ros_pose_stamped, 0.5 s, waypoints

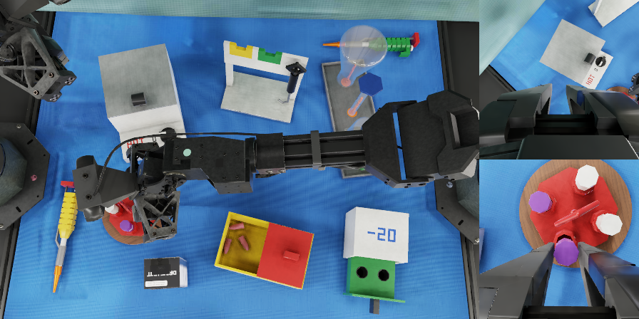R -58 171 93, -15 42 -90, 96 28 -2, 17. L 123 264 272, 34 -24 -91, -73 -68 -9, 16. Camera -180 4 819, 27 0 -96, 3 -100 1
right_pose: {position: {x: -0.0579, y: 0.1707, z: 0.0927}, orientation: {x: -0.585, y: -0.778, z: -0.126, w: 0.189}}
right_gripper: {position: 0.0170}
left_pose: {position: {x: 0.1235, y: 0.2642, z: 0.2723}, orientation: {x: 0.893, y: -0.396, z: 0.207, w: 0.043}}
left_gripper: {position: 0.0159}

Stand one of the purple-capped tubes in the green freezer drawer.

right_pose: {position: {x: -0.0567, y: 0.1705, z: 0.1022}, orientation: {x: -0.586, y: -0.776, z: -0.131, w: 0.192}}
right_gripper: {position: 0.0000}
left_pose: {position: {x: 0.1233, y: 0.2641, z: 0.2722}, orientation: {x: 0.893, y: -0.397, z: 0.207, w: 0.043}}
left_gripper: {position: 0.0156}
